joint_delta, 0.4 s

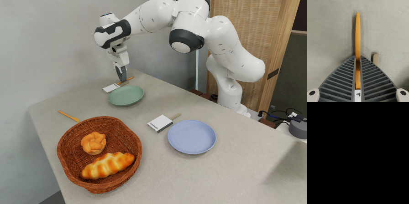R joints 6 40 -80 -104 40 108 140, 300 -532 16, -4 -1 -100, 1 100 -1, 7. Camera 745 412 514, -47 -69 -56, -78 62 -11

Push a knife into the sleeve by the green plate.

R487505517525504485517497
